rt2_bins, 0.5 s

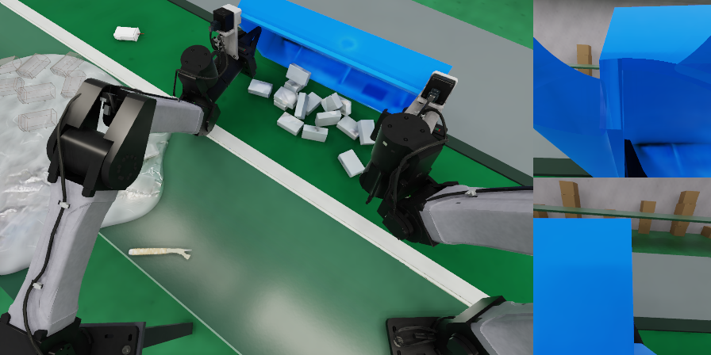R 364 -287 153, 79 -60 -9, -60 -80 8, 5. L 617 4 112, 78 -60 18, -61 -79 5, 4. Camera 50 -3 557, 42 -2 -91, -3 -100 1

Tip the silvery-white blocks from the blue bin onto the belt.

0 129 129 128 128 128 130 255 127 128 128 128 128 127 255
